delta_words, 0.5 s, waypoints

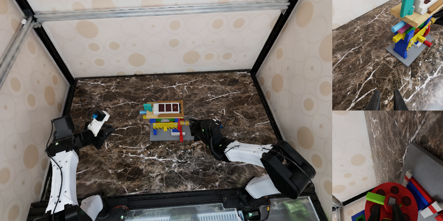R 122 824 464, -39 46 80, 3 87 -48, 15. L -233 726 376, 59 53 61, 72 0 -69, 19. Camera 927, 0 84 54, 100 0 0

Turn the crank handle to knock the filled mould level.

R left 10 up 28 away 18 tipaway 3 ccw 1 tipleft 4 close 2 L right 0
